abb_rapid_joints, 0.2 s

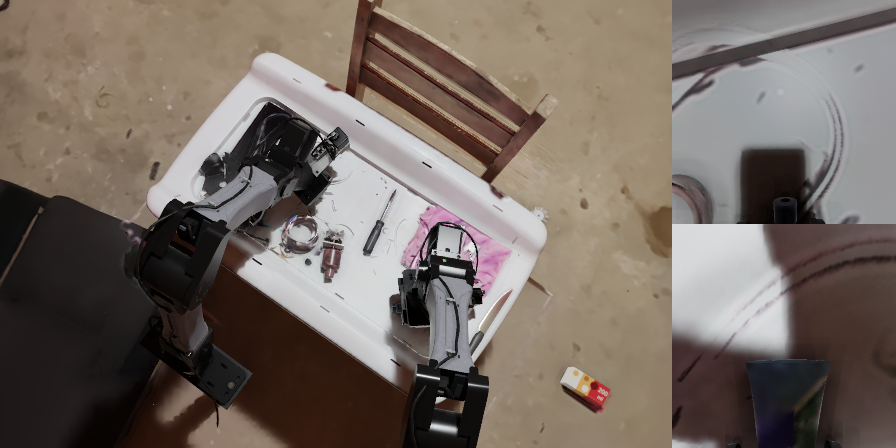R joints 25 117 82 -57 -10 75, 313 -44 15, -12 14 -98, -77 -64 0, 39. L joints 5 105 63 -18 10 17, 424 248 30, 48 -11 -87, -25 -97 -2, 28. Camera 66 -53 1228, 24 17 -96, 58 -82 0
T_ROB_R: MoveAbsJ [25.2,116.6,81.7,-57.2,-9.7,75.3], vmax, fine, tool0;
T_ROB_R: g_MoveTo 39.0;
T_ROB_L: MoveAbsJ [5.3,105.3,62.7,-18.4,9.5,17.3], vmax, fine, tool0;
T_ROB_L: g_MoveTo 27.6;

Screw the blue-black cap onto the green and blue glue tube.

T_ROB_R: MoveAbsJ [24.6,117.1,81.7,-57.1,-9.5,74.7], vmax, fine, tool0;
T_ROB_R: g_MoveTo 37.9;
T_ROB_L: MoveAbsJ [5.3,107.7,61.8,-17.3,9.7,17.2], vmax, fine, tool0;
T_ROB_L: g_MoveTo 27.3;
